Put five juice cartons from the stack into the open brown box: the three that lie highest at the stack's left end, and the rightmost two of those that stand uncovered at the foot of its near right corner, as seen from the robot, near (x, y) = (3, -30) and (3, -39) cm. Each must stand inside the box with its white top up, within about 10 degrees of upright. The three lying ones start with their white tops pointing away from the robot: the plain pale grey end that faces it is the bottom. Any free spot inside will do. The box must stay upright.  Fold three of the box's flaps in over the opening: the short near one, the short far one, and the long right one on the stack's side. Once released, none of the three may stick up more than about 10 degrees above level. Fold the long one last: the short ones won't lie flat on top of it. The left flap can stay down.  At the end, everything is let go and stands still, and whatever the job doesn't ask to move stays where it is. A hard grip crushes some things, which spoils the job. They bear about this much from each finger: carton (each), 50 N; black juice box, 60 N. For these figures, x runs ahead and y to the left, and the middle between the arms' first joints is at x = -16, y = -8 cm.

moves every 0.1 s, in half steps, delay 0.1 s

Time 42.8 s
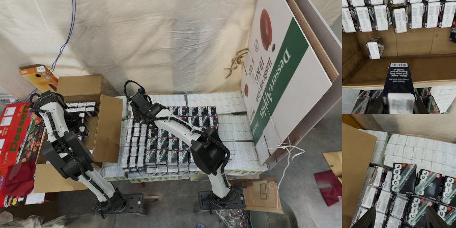C560 R470702372478580556596508526064 L397709345505600504496496600032

R497546508497528480500 L478592495487492507500
R503554508499520480500 L476594494489494507500
R507560515501514482500 L478596495491496507500
R500558524503510484500 L483602489489496507500
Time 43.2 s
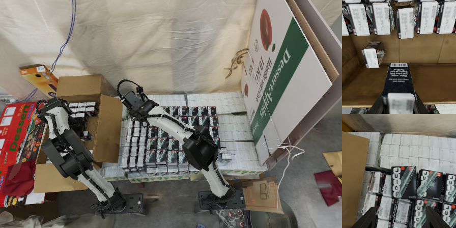C560 R468704373486582555598506517064 L397721344504600504494497600032

R501552520503508486500 L483600489490496505500
R505542514505508486500 L480590495491498507500
R507534509505506488500 L478580495491498507500
R507532509505506488500 L480564493491498507500
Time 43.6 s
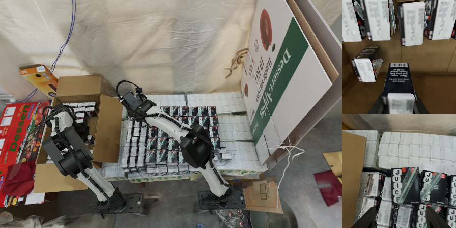C560 R467707374487583554598505517064 L397732344504600504494497600032

R507532509505506488500 L483558489490498505500
R505532508505506488500 L487554485488498505500
R507530509505506488500 L489556481488498505500
R505524508505506492500 L491556479486498503500
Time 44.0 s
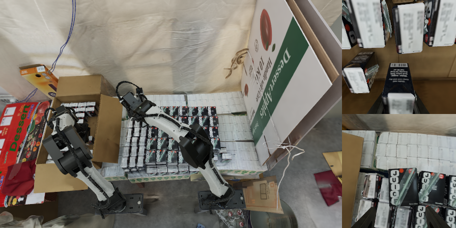C560 R468710375491583555599501515064 L397735344503600505494495600032

R502510504 L491554477486498503500
L489552479486498503500
R494498500 L491552477486498503500
R492498497 L491548477486498503500
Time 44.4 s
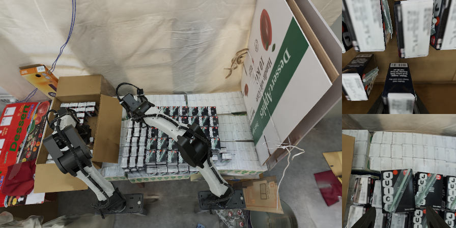C560 R469711376494582557599499513064 L397738344503600505494495600032

R492500497 L491542479486498503500
R494500498 L491538479486498503500
L491536479486498503500
L491536479486498503500
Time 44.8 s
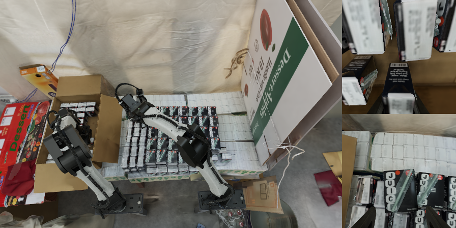C560 R468711376493582557599499513064 L397739344503600506494495600032

L491536477484498503500
L493530480486498501500
L495516486492498501500
L497504492
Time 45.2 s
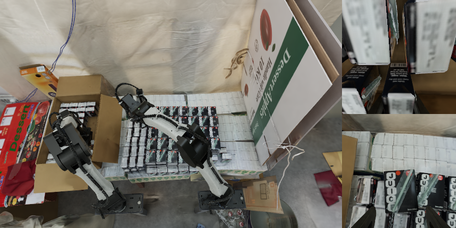C560 R468711376493582557599499513064 L396743342502600499494501600032

L496498496
hold
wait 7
R497510508498492500500 L500502502
R493516514498488500500 L500506504
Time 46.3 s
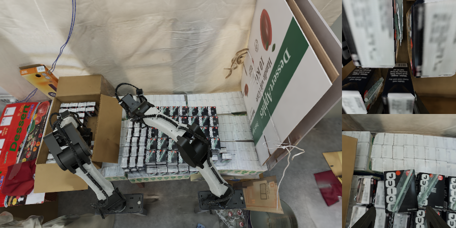C560 R468711376492582557599500514064 L396743341502600499494501600032

R493518516498488500500 L500508504
R495522516498490498500 L500506502500500500514
R503526516498494498500 L500506502500500500511
R507526518 L500506502500500500506
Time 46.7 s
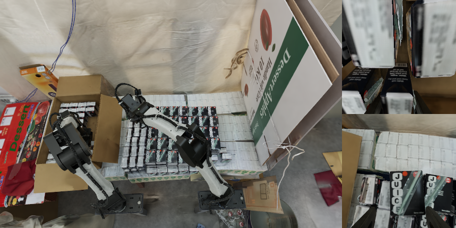C560 R466712376490582556598500518064 L396743341502600499494501600043

R509526521 L500506500
R509532519 L502506500
R509538517 L502506500
R509542513 L502506498
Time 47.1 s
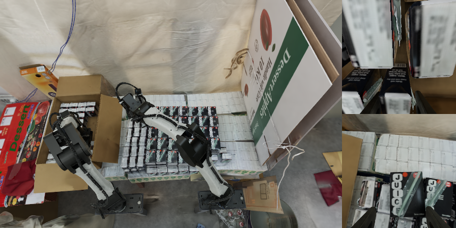C560 R466713378489581558598501518064 L396743342501600500493501600043

R510542507494496496500 L502506496
R508530507496496496500 L502506496
R507510511 L502506496
R505502514 L502504498
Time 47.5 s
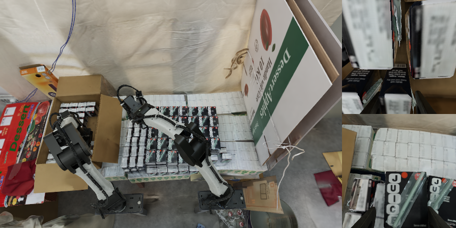C560 R467717377490582556598500518064 L396744342502600499493501600043

R505502512 L502504498
R507504513 L502504498
R507504511
R505504508
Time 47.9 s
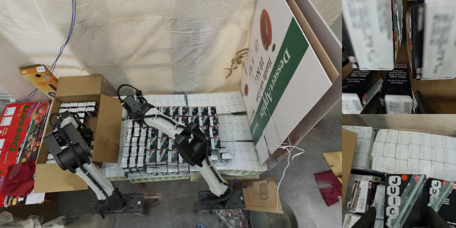C560 R467717379489582556598500519064 L396744341502600499493501600043

R502504502
R498504498
hold
hold
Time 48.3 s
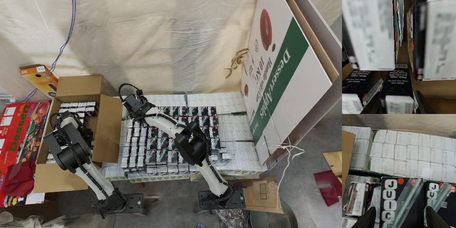C560 R468717379490582556598499519064 L396744341502600499493501600043

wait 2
R498498498500500500493 L507472490
R498498498500500500493 L515446479
R500498498500502500486 L518436477
R500498500500502500486 L515408481
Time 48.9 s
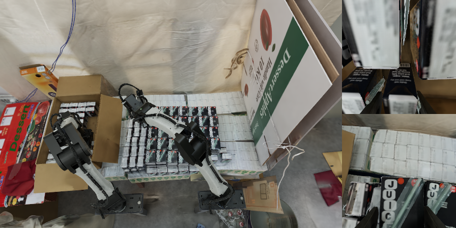C560 R468718379490582556598499519053 L397743340503600498493502600043

R500498500500502500488 L511390485
R500500500500502500493 L511380485
R500498500500502500494 L507398490
R502500500500502500494 L510396499504502498500
